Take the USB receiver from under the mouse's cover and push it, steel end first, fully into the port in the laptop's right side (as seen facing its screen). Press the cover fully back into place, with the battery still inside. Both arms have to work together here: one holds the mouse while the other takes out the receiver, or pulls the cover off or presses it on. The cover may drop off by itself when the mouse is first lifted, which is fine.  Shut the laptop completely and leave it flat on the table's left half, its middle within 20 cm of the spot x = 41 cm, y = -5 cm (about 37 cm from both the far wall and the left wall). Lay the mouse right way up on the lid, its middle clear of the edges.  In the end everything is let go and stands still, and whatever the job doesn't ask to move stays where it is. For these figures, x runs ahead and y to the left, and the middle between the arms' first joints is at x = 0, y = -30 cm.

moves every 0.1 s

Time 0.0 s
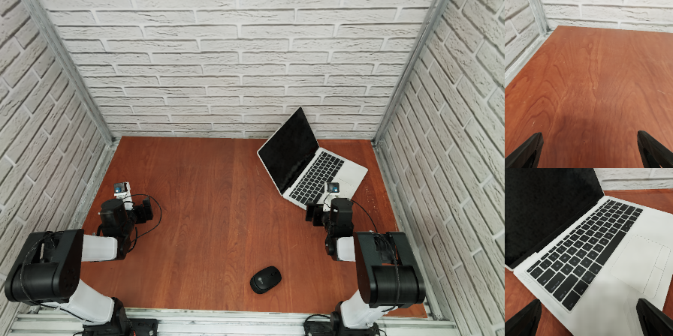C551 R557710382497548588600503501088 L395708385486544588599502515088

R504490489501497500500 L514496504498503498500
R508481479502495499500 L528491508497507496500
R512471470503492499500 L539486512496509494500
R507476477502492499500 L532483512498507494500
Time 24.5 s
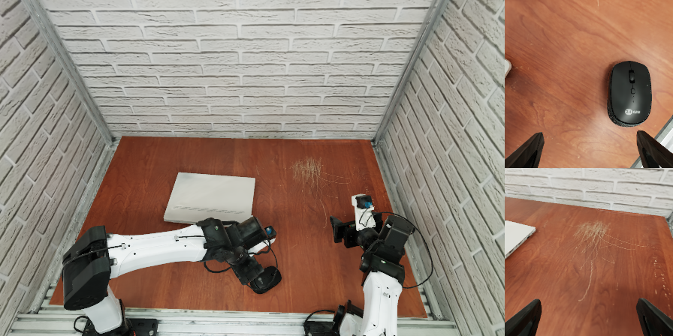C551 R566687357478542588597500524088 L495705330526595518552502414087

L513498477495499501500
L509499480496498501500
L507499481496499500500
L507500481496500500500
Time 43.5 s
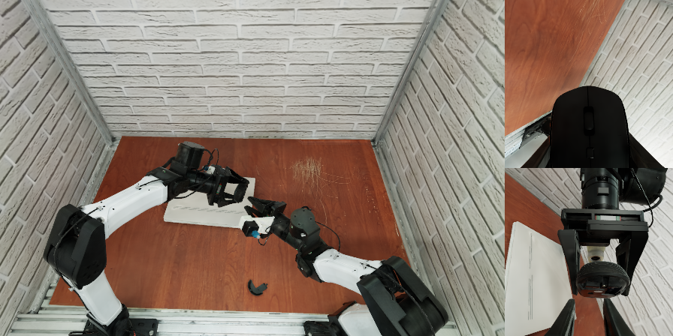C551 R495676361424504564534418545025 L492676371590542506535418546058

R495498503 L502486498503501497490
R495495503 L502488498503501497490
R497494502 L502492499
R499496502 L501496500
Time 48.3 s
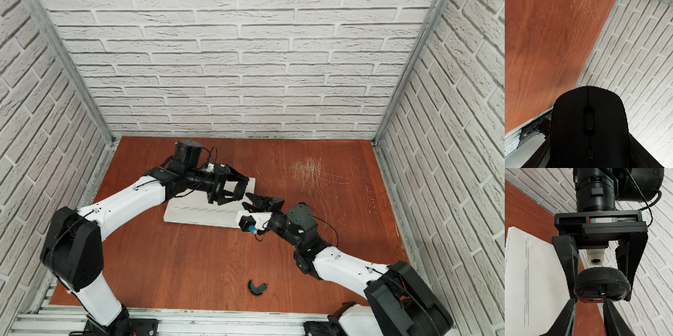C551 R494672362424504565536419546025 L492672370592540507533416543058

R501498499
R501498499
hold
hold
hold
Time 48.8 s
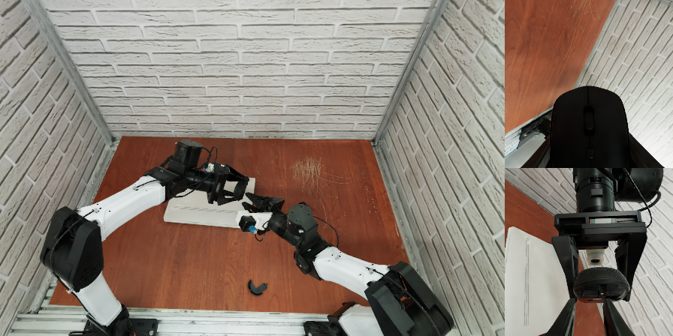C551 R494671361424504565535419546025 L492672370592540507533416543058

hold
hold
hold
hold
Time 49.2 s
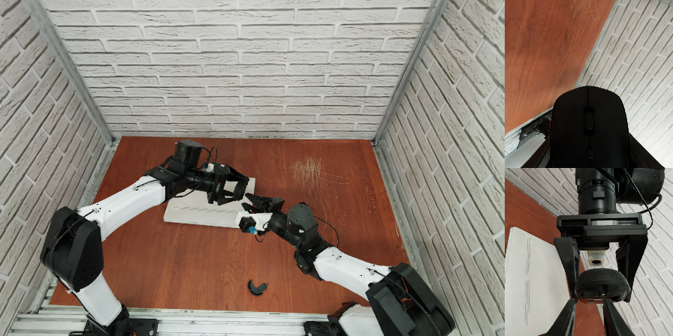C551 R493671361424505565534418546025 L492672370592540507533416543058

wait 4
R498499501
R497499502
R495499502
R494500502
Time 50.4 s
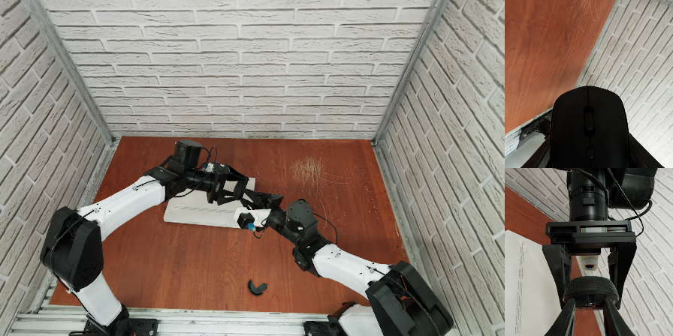C551 R492668363424502565535418545025 L492672371592540507533416544058

R494510503498501499492
R495509502498501499492
R496508501499501499486 L502500498
R497506501499501500488 L502500497
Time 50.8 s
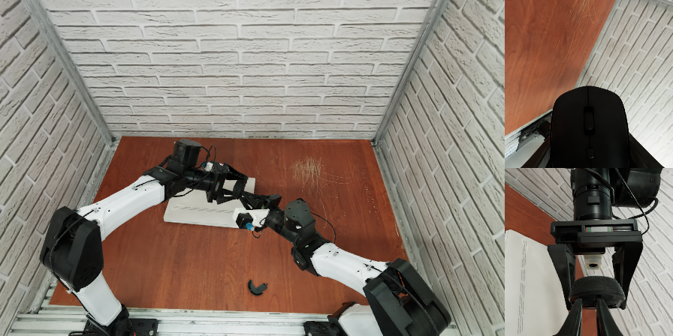C551 R492669363424504564535418546008 L492672372591540508532416543058

R497505502499501500491 L502501497
R497505501 L502501496
R497506501 L502501496
R497506501 L502501496
R497506501 L502501496
R497506501 L502501496
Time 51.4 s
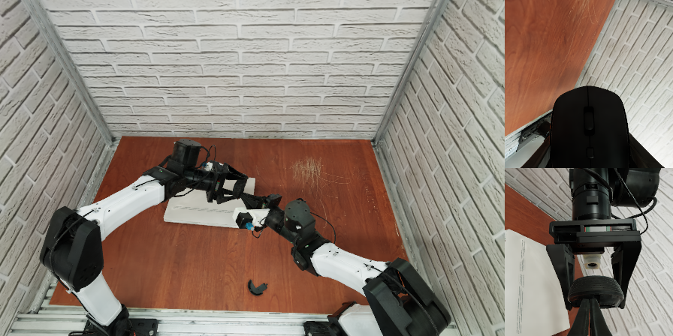C551 R492669363424503565535418545000 L492672372591540509532416543058

R497506501 L502501496
R497506501 L502501496
R497505500 L502501496
R497505500 L502501496
R497505500 L502501497
R497505500 L502501496
R497505500 L502500497
R497505500 L502500497
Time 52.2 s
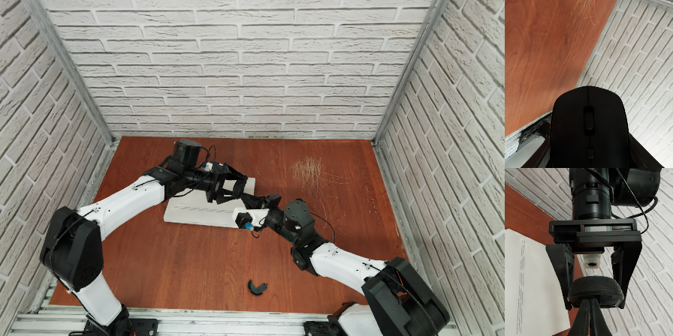C551 R491669363424503565535418545000 L491672372591540509533416544058

R498504500 L502499496
R498504500 L503499496
R498503500 L503499496
R500505499499500500512 L503499496
R502506499499500500512 L503498496
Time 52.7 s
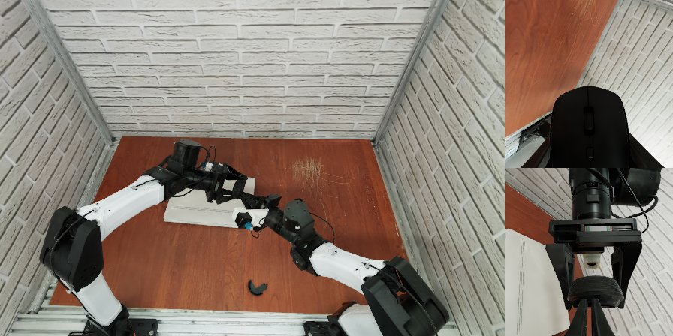C551 R491669363424503565535418545007 L491673372591541509533416544058

R504507498499500500521 L503499496
R505509497498499499513 L504497496
R506511496498499499507 L504497497
R506514495497499498500 L504496497500503498490
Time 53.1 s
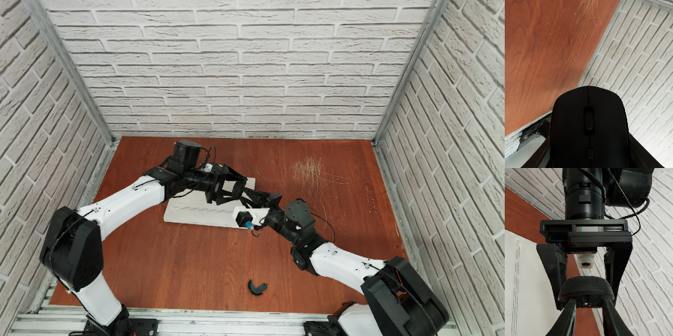C551 R492668364425501566537418543023 L491673372591541509533417545058

R504514494497499498500 L504496497500503498490
R504513495497499498500 L504495498501502498490
R504512496497499498500 L504495498501502498490
R504512496497499499500 L504495499501502498490
R504512495497499499500 L504495499501502498490
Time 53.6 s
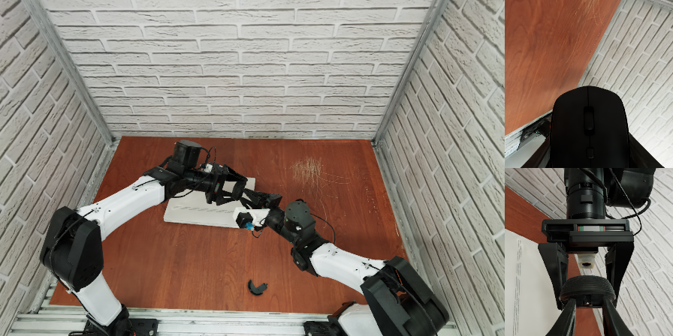C551 R492669364425501566536418543023 L491674371591542508534417545058

R504512496497499499500 L504495499501502498490
R504512496497499498500 L504495499501502498490
R504512496497499498500 L504495499501502498490
R504512496497499498500 L503495499501502498490
R504512496497499498500 L503495499
R504512496497499498500 L503495499
R504512496497499498500 L503495499
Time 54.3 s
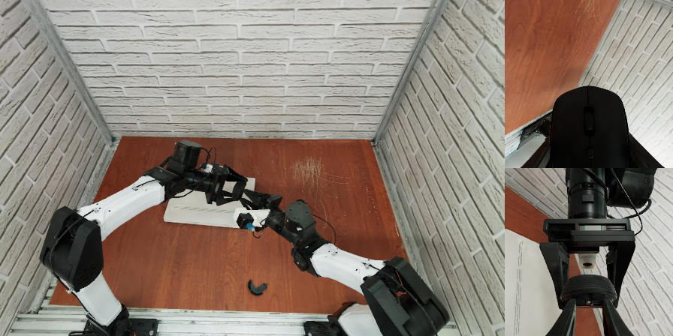C551 R492669363424502565536418544023 L491673371591541508534417545058

R503511497497500499500 L503495500
R503509497 L502496501
R503508498 L502496501
R503508498 L502496501
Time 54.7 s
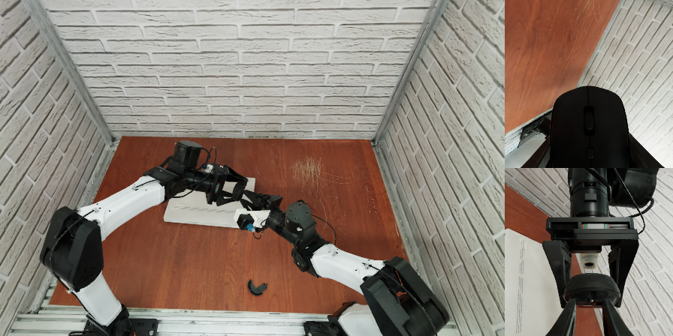C551 R492670363424502565536418544023 L491673370591541507534417545058

R503508498 L502496502
R502508498 L502496502
R503508497 L502496502
R503508498 L502496502
R503508498 L502496502
R502507498 L502496502
R502507498 L502497502
R502508498 L501499501
R503508498
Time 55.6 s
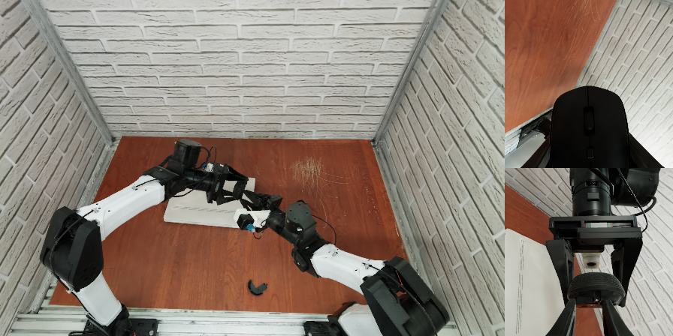C551 R492670363424502565536418544023 L492672371591540507533417544058

R503508498
R502508498
R509509495
R516510493
R523510490
R524507490 L495504507500497502490
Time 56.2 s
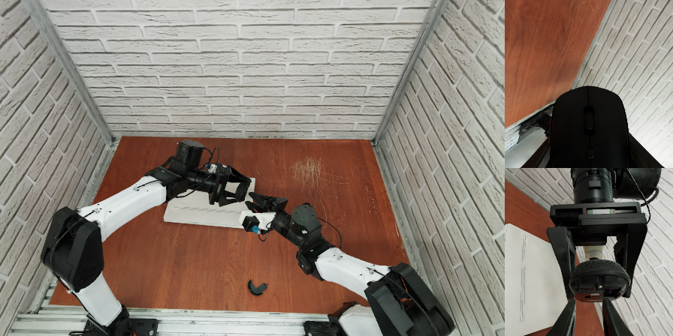C551 R497671362425503566536418544023 L494671368593538503533416543058

R516506491 L493505510500495503490
R505504493 L494505509500496503490
R497504495 L494506509500496503490
R494503497 L493506509500496503490
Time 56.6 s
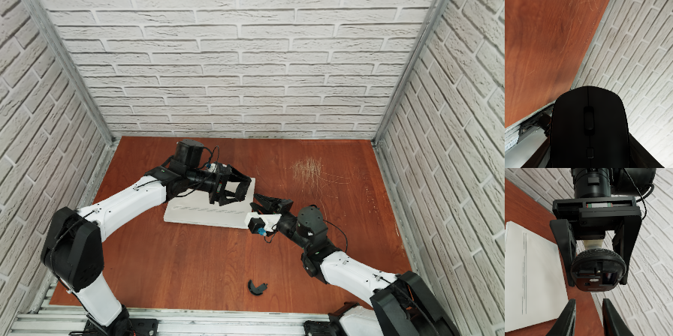C551 R499671361425503566536418544023 L494670368593537503533415542058

R492501499 L493508508500496503490
R490499500 L493508508500496503490
R490498503 L494508508500496503490
R492496504 L493508508500496503490
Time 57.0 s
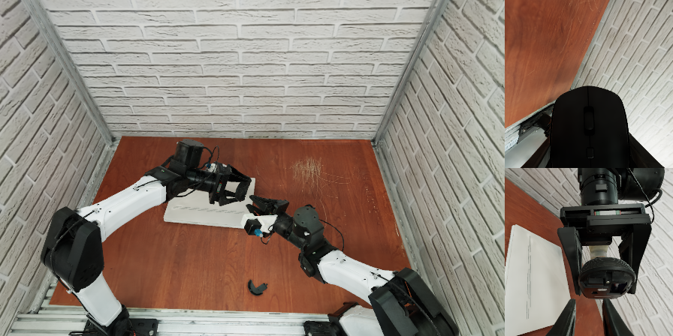C551 R496672360424504564534418546023 L494670368593537503533415542058

R492496504 L493508508500496503490
R492495504 L493508508500496503490
R493495504 L494508508500496503490
R496496504 L494508508500496503490
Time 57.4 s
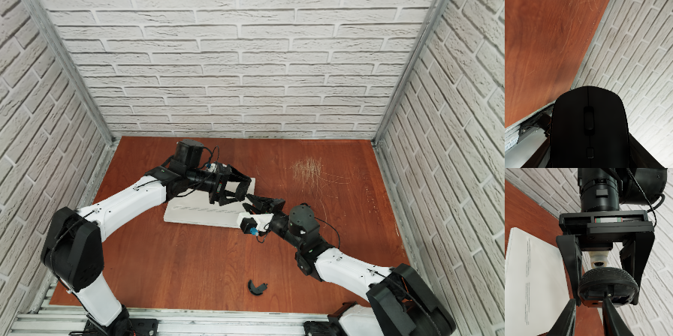C551 R494671361423504564534418546023 L494670368593537503533415542058

R499498504 L494508507500496503490
R499499503 L494508507500496503490
R499498502 L494508507500496503490
R499497502 L494508507500496503490
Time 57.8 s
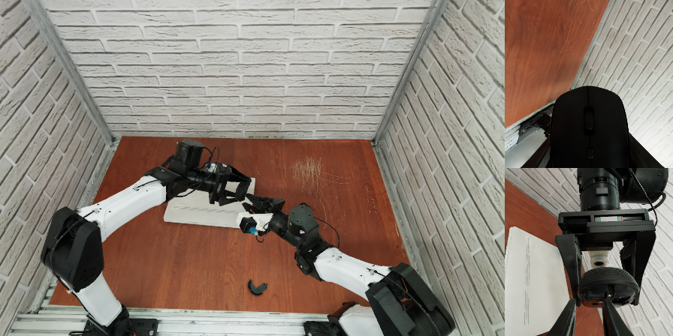C551 R494671361424504565535418546023 L494670368593537503533415542058

R499497502 L494508507500496503490
R499497502 L495507506500496503490
R499497502 L496507505499497503490
R499497502 L497506502
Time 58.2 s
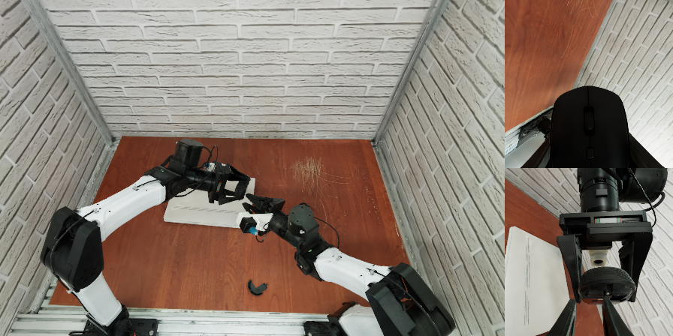C551 R494671361424504565535418546023 L493671370592539506533416542058

R499497502 L498505501
R499497502 L498505500
L498505500
L498505500
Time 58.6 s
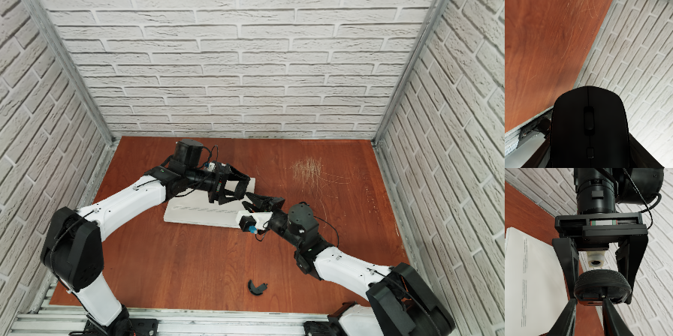C551 R494670361424504565535418545023 L493671370592539506533416542058

L498505500
L498505500
L498504500
L499503500
L500502500
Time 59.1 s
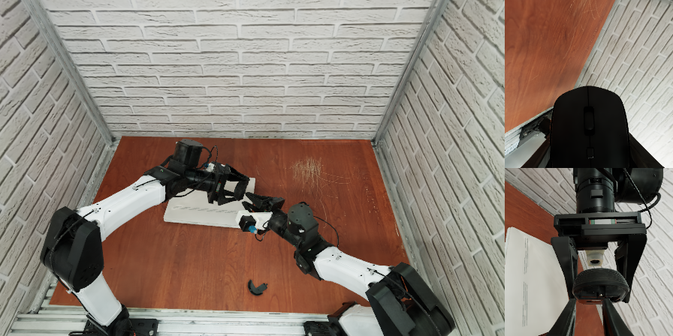C551 R494671362424504565535418546023 L493672370591540506534416543058

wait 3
R499500500
R497499500
R496498500
R495498501
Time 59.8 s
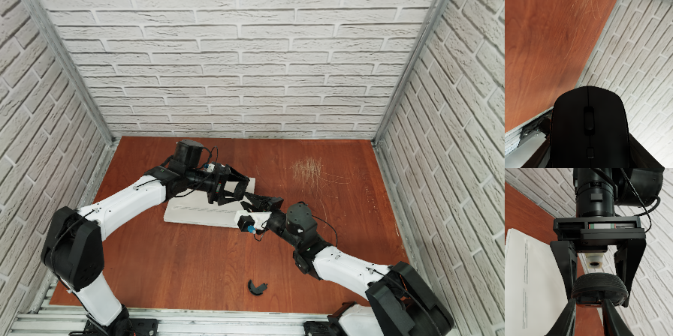C551 R493670361424504565535418546023 L493672370591540506534417544058

R495499502
R495500502
R496500503
R497499504
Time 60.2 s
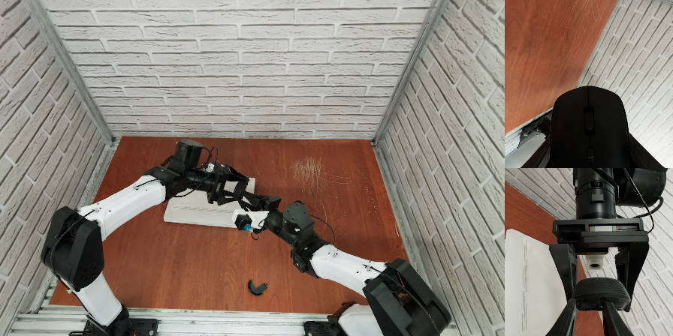C551 R491671362425505565535419546023 L492672371591541507534417544058

R498499503501500500492
R498498501501499500492 L501499499
R499498500501499500487 L501498498
R500497500501499500489 L501499498
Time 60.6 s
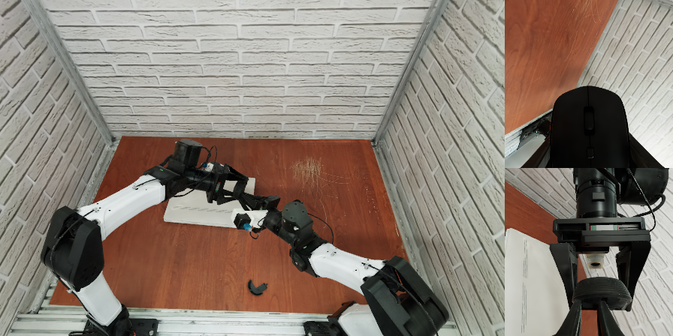C551 R491671363425505566535419546013 L492673371591541508534417544058

R499497500501499500491 L501498498
R499497500501499500495 L501498498
R500497500501499500495 L502498498
R500498500501499500495 L502499498
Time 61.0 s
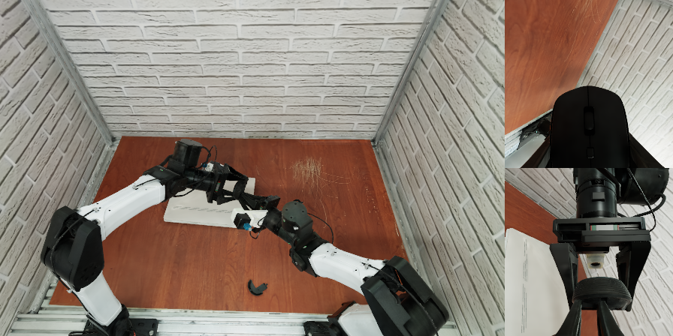C551 R491671363425505566535419547013 L492672371591541508534417544058

R500498499 L502498498
R500497499 L502499498
R500497500 L502499498
R500497500 L501498498
R500497499 L502498498
R500497499 L502498497
R500497499 L502498497
R500497499 L502498498
R500497499 L502498498
R500497499 L502498498
R500497500 L502498497
R500498500 L502498497
R500497500 L502498498
R500497500 L502498498
R500497500 L502498497
R500497500 L502498497
R500498500 L502499497
R500498500 L502499498
R500498500 L501498498
R500498500 L502498497
R500498500 L502499497
R500498499 L502498497
R499498499 L502498498
R499498499 L502499498
R503499498 L502499497
R507500498 L502498497
R509501496 L501499497
R512502495 L501499498
R519504494 L501499498
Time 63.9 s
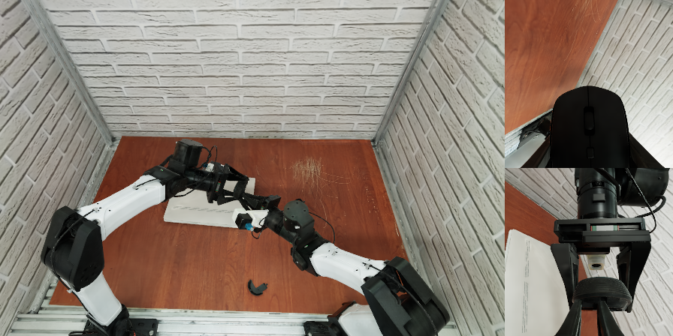C551 R491671362423505564534419547013 L492672371591541507534417544058

R526507492500501500490
R537511491497500500490
R542514489494499499490
R532514489494498499490
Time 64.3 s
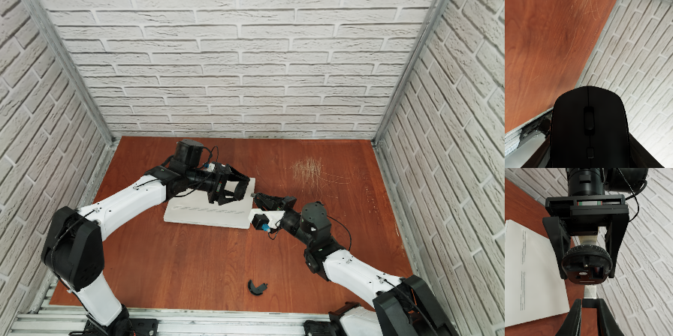C551 R503670362425504566536419546013 L493672370591540506534417544058

R528523489489495498490
R529533492484492498490
R528534494484493498490
R521534502481492498490 L498505491504504503490
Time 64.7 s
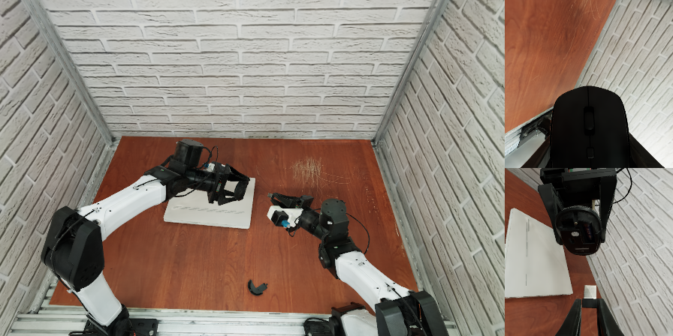C551 R514674364424510565535423553013 L493672370591540506534416543058

R510535510478489498490 L498510481508509506490
R506531513480490498490 L498510479509509507490
R507528519481491498490 L497512474510511509490
R505528518480490499490 L497512469512512510490
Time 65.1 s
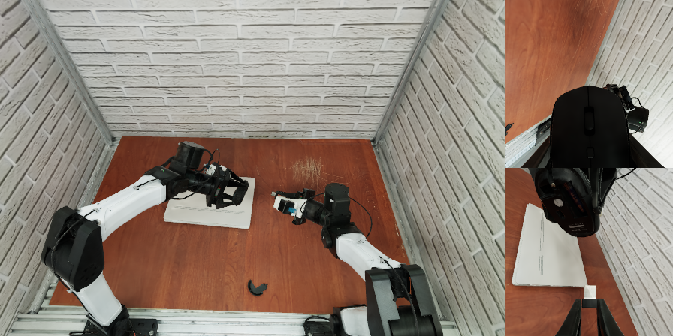C551 R517681371420522556529433569013 L492676367589545502542416534058

R505526518482491499490 L497510470512511509490
R506529519480491499490 L496509469513512510490
R506530518478491499490 L495509469514512511490
R506527516480492499490 L495509472513511510490
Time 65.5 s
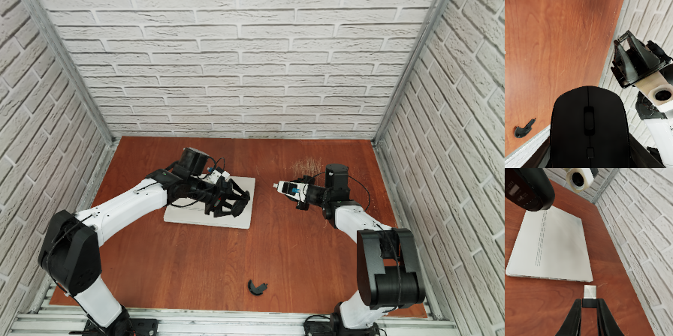C551 R520686383417531547524444580013 L491679359585552496552417518058

R507530516478492499490 L494511470513511511490
R507532514476491499490 L493512470514512511490
R506530512478492499490 L494511473512510511490
R507532511476492499490 L494512472513511511490
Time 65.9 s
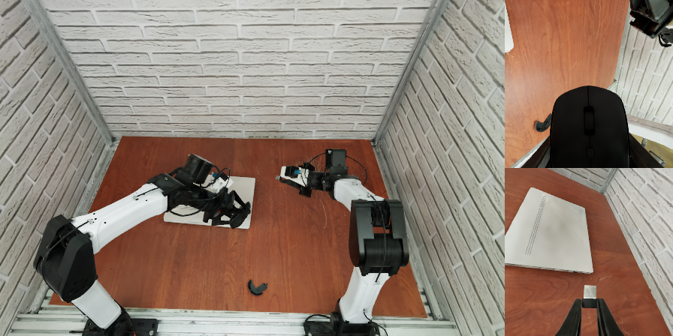C551 R523691394416540537518457588013 L491682352580560493560420503058

R507533510474492500490 L493512471514512512490
R506529508477492501490 L492512474513510511490
R507535505474492501490 L492512472513511511490
R506539501472492501490 L491513471515512512490
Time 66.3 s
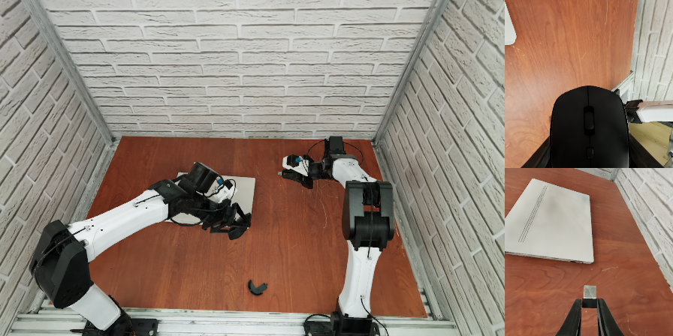C551 R525698404415547525512471595013 L490685345573568491566426486058

R504534498475493501490 L491511475512510511490
R502540486475494501490 L491512473514511512490
R501543477475494502490 L490514472516512513490
R500533480481496502490 L489518467517514514490
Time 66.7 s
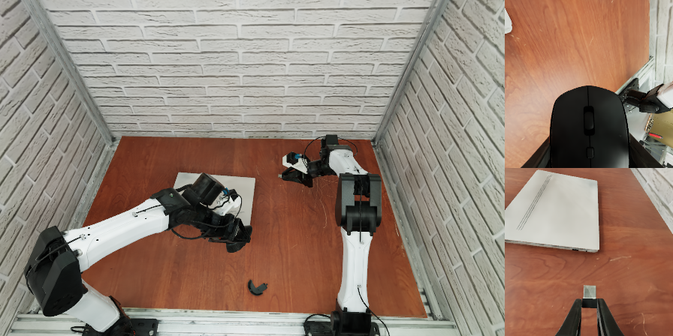C551 R526708407415551513506485599013 L490689336565575491570436468058

R500523481485497502490 L489518466518515515490
R500511481489499502490 L488518468519515515490
R500505486492499502490 L487517469520515516490
R500505487493499502490 L486518470520515516490
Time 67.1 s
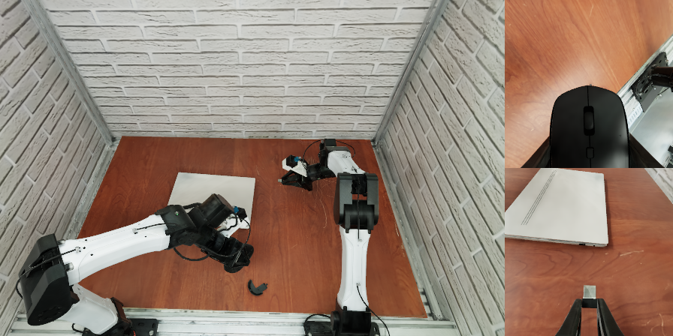C551 R526711406415551509505490599013 L489694325554584492569451446058

R500505488493499502490 L486517472520514516490
R501505488493500502490 L485518474520514515490
R500505489493500502490 L485519475520514515490
R501505489493500502490 L486513486516508512490
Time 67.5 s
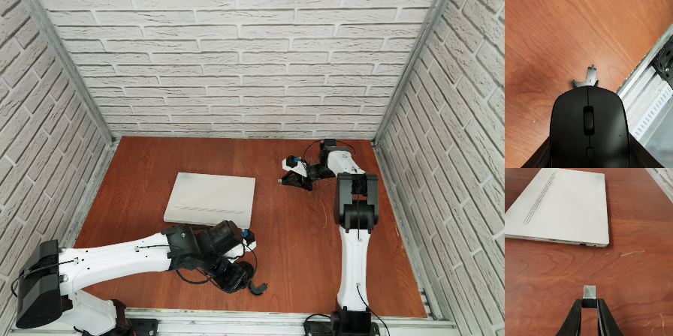C551 R526711405415551509504490599013 L488699315542591498562469428058

R501505489493500502490 L487514491516508511490
R500505489493500502490 L488514495515507510490
R500505489493500502490 L488517494515508510490
R500505489493500502490 L490517496513507509490
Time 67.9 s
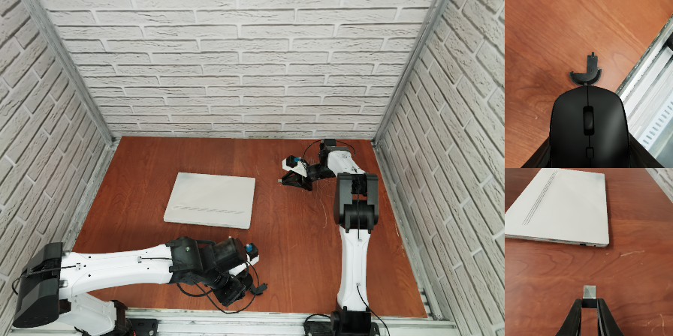C551 R526711405415551509504490599013 L486702311535594504556482419058

R500505489493500502490 L492516502511505508490
R501505489493500502490 L493516505510503507490
R500505489493500502490 L494516504509503506490
R500504491494500502490 L493515503509503506490
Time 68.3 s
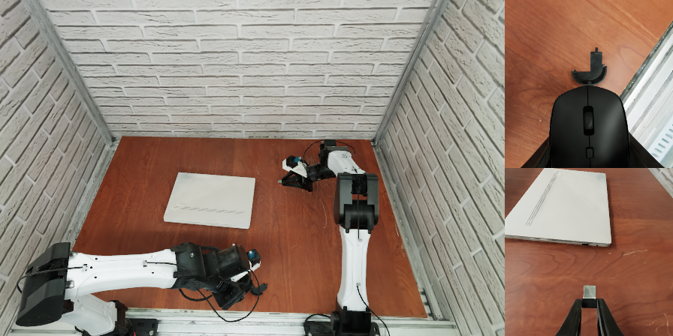C551 R526711404415551508505493600013 L486706311531595508553490416058

R500504492495500502490 L494514502508503506490
R500504493496500502490 L494514503508503505490
R500504493496500502490 L494512503507502505490
R500504494496500502490 L493509503506501504490
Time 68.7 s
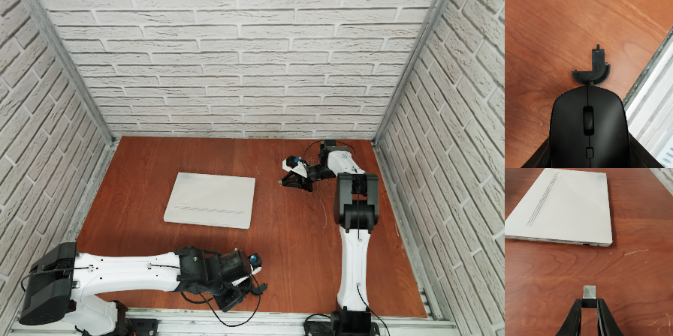C551 R526711404415551507505493600013 L486708311529595511550494414058

R500504494496500502490 L494506502505500503490
R500504494496500502490 L494505502504500503490
R500504494496500502490 L494505501504500503490
R500504494496500502490 L493505501504500503490
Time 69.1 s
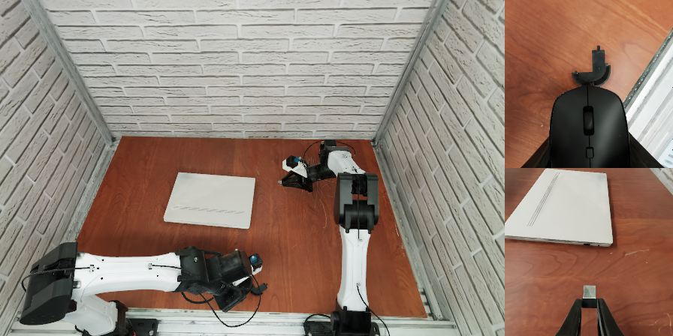C551 R526711404414551507505494600013 L486708311530595511550495413058

R500504494497500502490 L493505501504500503490
R500505495497500501490 L493505501504500503490
R499505496 L493504501504499503490
R499504497 L493504501503499503490
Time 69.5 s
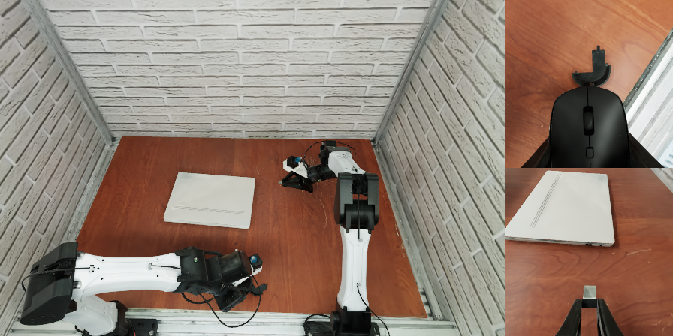C551 R526711403414551506505496600013 L486708311530595511550495413058

R499504498 L493504501503499503490
R499504498 L493504501503499503490
R499504498 L493504501503499503490
R499503498 L493504501503499503490
R499503498 L494504501503499503490
R499503498 L495503501502499502490
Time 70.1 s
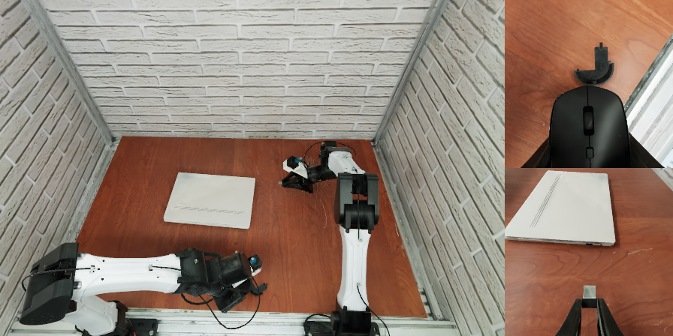C551 R526711403414551506505496600013 L485709311528595513549497413058

R499503498 L497501501
R499503498 L497501501
R499503498 L498501501
R499503498 L498501500
R499502499 L498500500
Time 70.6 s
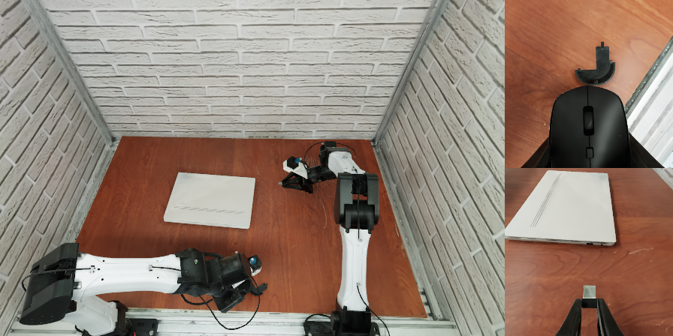C551 R526712403414551506505497600013 L485709312528595514550498413058

L498500500
L498500500
L498500500
L498501500
L498500500
L512501507
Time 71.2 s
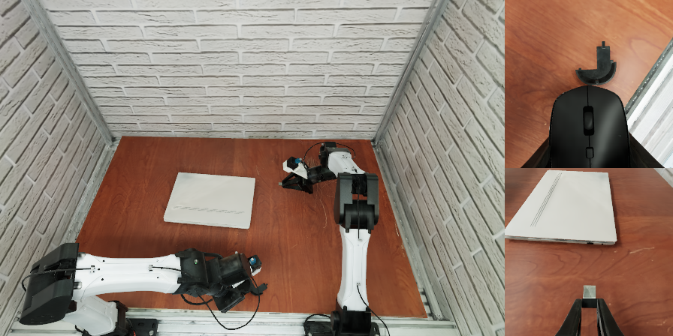C551 R526712403414550506505497600013 L485710312527595514550498413058

L526502513
L526501513
L533497516
L536495519
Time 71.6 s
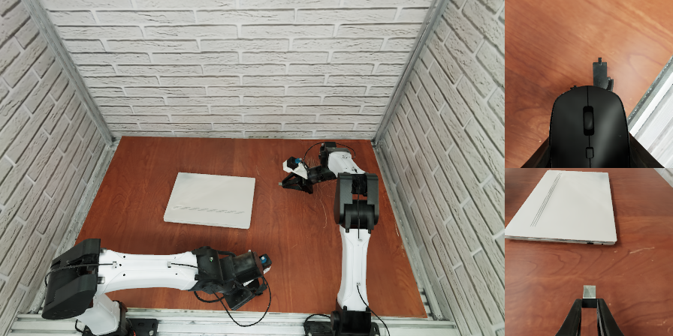C551 R526712403414550506505497600013 L492712314526596514550499413058

L532494518
L529499518501499499490
L524502515
L523502515
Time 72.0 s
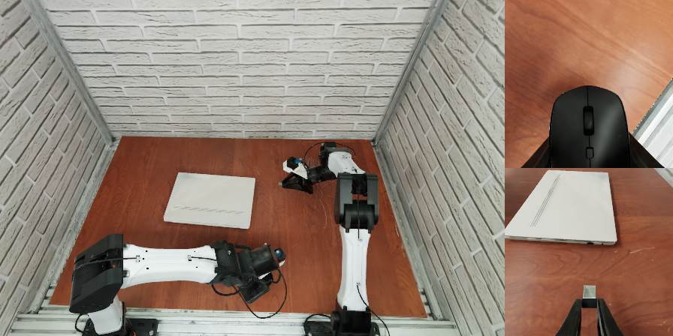C551 R526712403414550506505497600013 L501712318526596514550499414058

L517507513
L510509511
L509509509
L508509508
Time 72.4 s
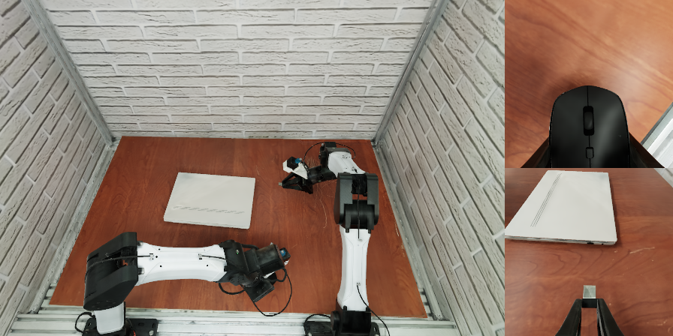C551 R526712403414550506505497600013 L503716319525596514550499414058

L507508508
L506509507
L503509506
L501511506
